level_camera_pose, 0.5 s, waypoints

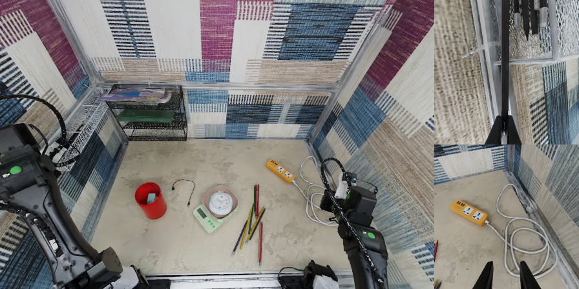R 442 636 339, 26 55 79, 95 0 -32, 29. L -511 460 289, -72 63 30, 62 78 -14, 5. Camera 872, 2 74 67, 100 -2 0
R611659335526555579595500468029 L372615322428563530562578486005

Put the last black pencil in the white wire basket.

L373607322425554537556583492000
